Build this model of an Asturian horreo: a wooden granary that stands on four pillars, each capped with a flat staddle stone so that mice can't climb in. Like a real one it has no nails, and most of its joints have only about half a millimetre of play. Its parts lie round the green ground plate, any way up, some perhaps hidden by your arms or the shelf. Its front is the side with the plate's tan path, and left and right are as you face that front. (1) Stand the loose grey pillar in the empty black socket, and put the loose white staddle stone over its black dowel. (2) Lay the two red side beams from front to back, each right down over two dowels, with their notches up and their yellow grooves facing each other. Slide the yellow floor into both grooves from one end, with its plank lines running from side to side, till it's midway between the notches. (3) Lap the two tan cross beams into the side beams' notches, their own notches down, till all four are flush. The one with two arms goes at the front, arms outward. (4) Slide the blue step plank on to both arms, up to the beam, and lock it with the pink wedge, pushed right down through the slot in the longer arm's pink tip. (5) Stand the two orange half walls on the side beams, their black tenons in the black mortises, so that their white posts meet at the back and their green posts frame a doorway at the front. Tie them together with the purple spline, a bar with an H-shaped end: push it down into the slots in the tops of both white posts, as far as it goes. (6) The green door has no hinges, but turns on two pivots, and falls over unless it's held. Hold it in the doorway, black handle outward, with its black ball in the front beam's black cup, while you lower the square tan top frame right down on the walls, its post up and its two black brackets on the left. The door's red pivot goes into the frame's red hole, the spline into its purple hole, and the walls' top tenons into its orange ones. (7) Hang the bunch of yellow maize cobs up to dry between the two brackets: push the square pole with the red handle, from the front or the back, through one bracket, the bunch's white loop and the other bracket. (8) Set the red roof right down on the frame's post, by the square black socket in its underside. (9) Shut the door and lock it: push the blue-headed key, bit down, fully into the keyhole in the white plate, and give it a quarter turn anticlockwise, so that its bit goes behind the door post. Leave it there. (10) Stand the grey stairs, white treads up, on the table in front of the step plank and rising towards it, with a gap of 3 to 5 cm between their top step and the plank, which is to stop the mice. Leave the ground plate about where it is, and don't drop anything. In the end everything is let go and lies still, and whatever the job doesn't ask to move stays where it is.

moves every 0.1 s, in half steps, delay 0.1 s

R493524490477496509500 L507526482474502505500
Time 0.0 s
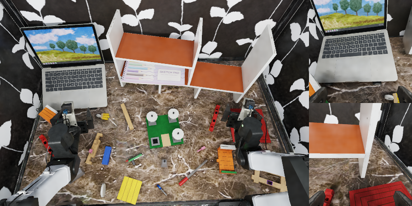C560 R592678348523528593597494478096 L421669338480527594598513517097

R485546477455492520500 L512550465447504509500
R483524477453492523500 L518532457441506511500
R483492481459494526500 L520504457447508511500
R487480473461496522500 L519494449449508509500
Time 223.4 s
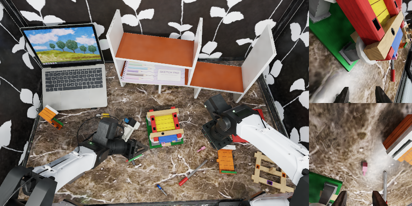C560 R556687313491600503549508413037 L493692307578561517561434456037

R501546482486502499500
R499528488490502499500
R494516496492502502500
R496514492492502502500
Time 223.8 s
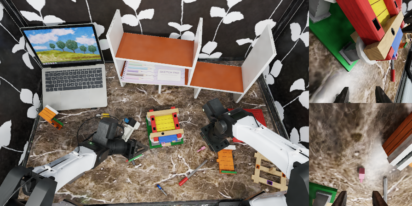C560 R556691312491600502548506413037 L493692307578561517561434456037

R499514490490502499500
R499514488490502499500
R499512490490500499500
R500508492494500500500
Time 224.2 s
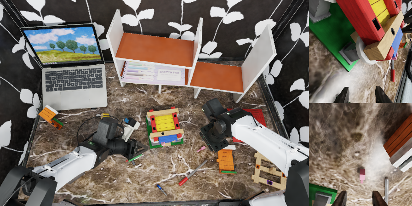C560 R556692312491600499548504412037 L493692307578561517561434456037

R500502494
R500500496
R502500496
hold
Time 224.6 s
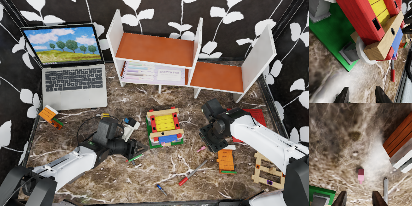C560 R556692311491600498548503412037 L493692307578561517561434456037

hold
hold
hold
hold
R500514500500500500489
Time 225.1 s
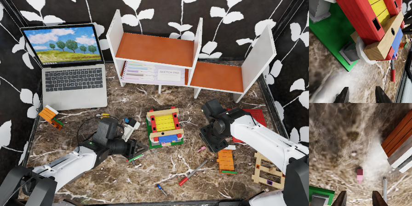C560 R556692311491600498548502412037 L493692307578561517561434456037

R498526498500500500489
R498534498500500500493
R496532504
R493524510
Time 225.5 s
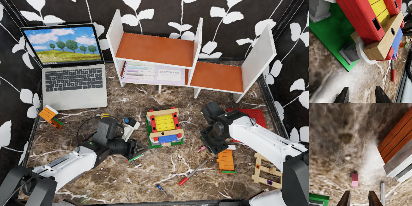C560 R557697309492600495548499412027 L493692307578561517561434456037

R491518512
R493518512
R493520510
R494522508
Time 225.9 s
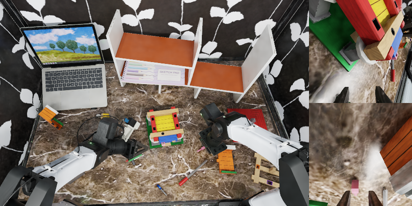C560 R556699310492600496547500412027 L493692307578561517561434456037

R494518508
R494510508
R491504510
R494502508
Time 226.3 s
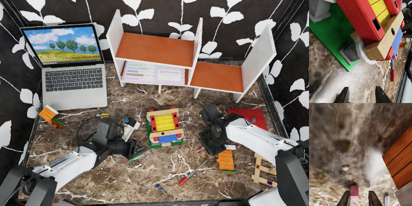C560 R556701310492600496547500412027 L493692307578561517561434456037

R494502506
R494502506
R494502504
R496502502
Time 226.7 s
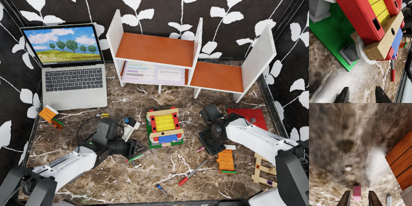C560 R556701311491600497547502412027 L493692307578561517561434456037

hold
hold
hold
R500502500498500500474
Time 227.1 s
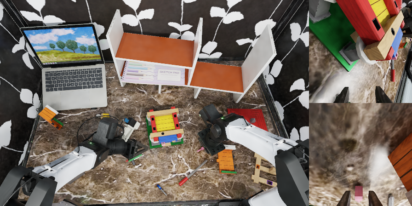C560 R556701311491600498547502412027 L493692307578561517561434456037

R500502500498500500474
R500500500500500500486
R500500500500500500492
R500500500500500500492
